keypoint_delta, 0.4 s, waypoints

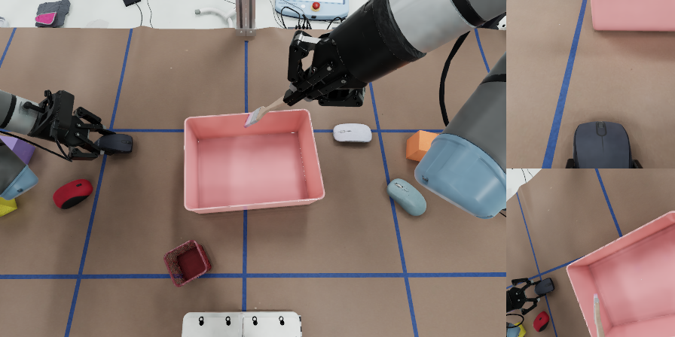R 63 330 239, -50 86 11, 80 51 -31, 6. L -385 652 312, 55 83 6, 11 0 -99, 53. Camera 684, 1 94 34, 100 -1 0

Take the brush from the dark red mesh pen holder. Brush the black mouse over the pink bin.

R500500500505503498496497502 L502507499496499540505499461
